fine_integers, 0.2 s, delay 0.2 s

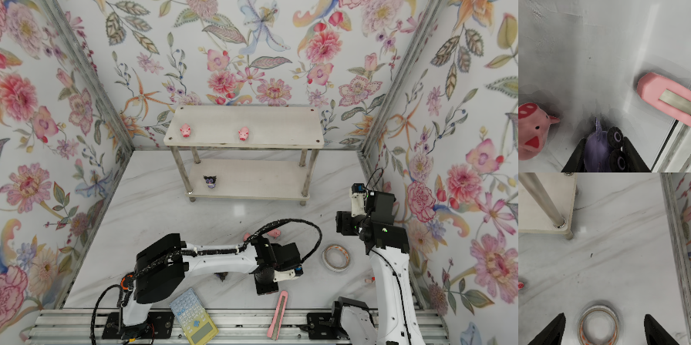R 264 -341 184, 63 -1 -78, -1 -100 1, 71. L 116 -81 24, -1 -7 -100, -99 -16 2, 34. Camera -125 -57 876, 64 0 -77, 0 -100 0
26406,-34124,18367,29552,-105,10409,7119,11553,-8105,2371,23452,-19929,593,3401

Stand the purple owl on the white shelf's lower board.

26401,-34134,18357,29549,-109,10402,7158,11627,-8115,4720,23457,-19930,598,2896
